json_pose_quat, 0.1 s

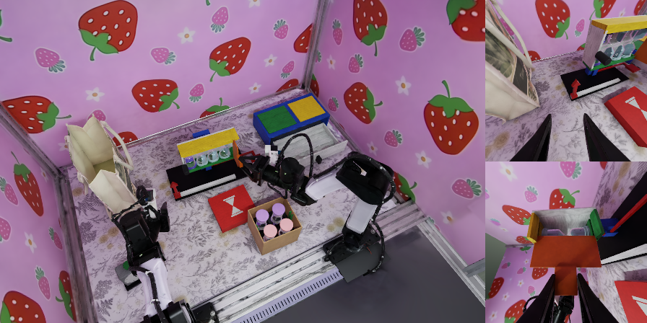R 369 -63 179, 81 59 -2, -5 3 -100, 29. L 344 252 164, 82 -37 -43, -41 -91 0, 45. Camera -185 196 1096, 50 -24 -83, -43 -90 -1
{"right": {"position": [0.369, -0.063, 0.179], "rotation": [0.630, -0.628, 0.342, -0.302], "gripper": 0.029}, "left": {"position": [0.344, 0.252, 0.164], "rotation": [0.113, 0.825, -0.179, 0.523], "gripper": 0.045}}

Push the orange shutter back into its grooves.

{"right": {"gripper": 0.018}, "left": {"position": [0.344, 0.227, 0.178], "rotation": [0.075, 0.828, -0.112, 0.545], "gripper": 0.046}}
